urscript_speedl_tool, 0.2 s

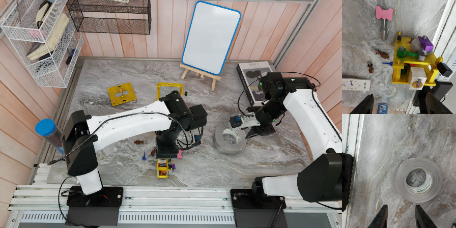R 288 656 344, -28 96 -6, -22 0 98, 32. L -13 675 286, -17 98 1, 9 2 -100, 66. Camera 839, 2 84 54, 100 -2 0

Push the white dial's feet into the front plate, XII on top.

speedl(in_tool([0.290, -0.058, 0.083, -0.27, 0.12, 0.09]), a=5) # right
rq_move(166) # right
speedl(in_tool([-0.148, -0.263, 0.034, -0.21, 0.13, -1.37]), a=5) # left
rq_move(0) # left
